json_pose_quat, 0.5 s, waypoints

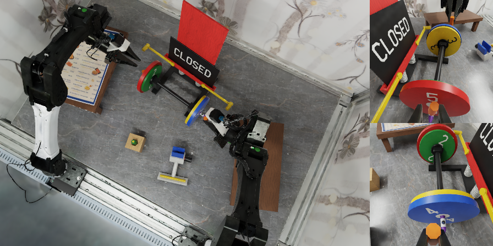R 385 -107 143, 15 86 -49, 98 -17 0, 13. L 452 208 156, 1 -94 -34, -100 -2 2, 20. Camera 203 -118 1022, 16 9 -98, 46 -89 -1
{"right": {"position": [0.385, -0.107, 0.143], "rotation": [0.324, -0.660, -0.555, -0.389], "gripper": 0.013}, "left": {"position": [0.452, 0.208, 0.156], "rotation": [0.408, 0.589, -0.569, 0.404], "gripper": 0.020}}

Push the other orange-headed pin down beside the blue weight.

{"right": {"position": [0.405, -0.094, 0.146], "rotation": [0.368, -0.622, -0.537, -0.435], "gripper": 0.000}, "left": {"rotation": [0.407, 0.588, -0.569, 0.405]}}
